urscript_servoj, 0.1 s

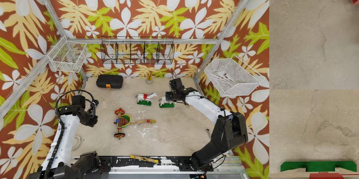R joints 17 98 76 -37 8 13, 416 -204 129, 51 1 -86, 3 -100 0, 6. L joints 11 66 57 -67 8 31, 221 324 140, 24 -9 -97, -35 -94 0, 32. Camera -50 65 799, 63 0 -78, 0 -100 0
servoj([0.2917, 1.7044, 1.3209, -0.6540, 0.1361, 0.2253]) # right
rq_move(238) # right
servoj([0.2003, 1.1500, 0.9883, -1.1740, 0.1454, 0.5379]) # left
rq_move(168) # left

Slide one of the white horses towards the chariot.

servoj([0.3688, 1.4468, 1.0969, -0.6357, 0.2083, 0.3156]) # right
rq_move(255) # right
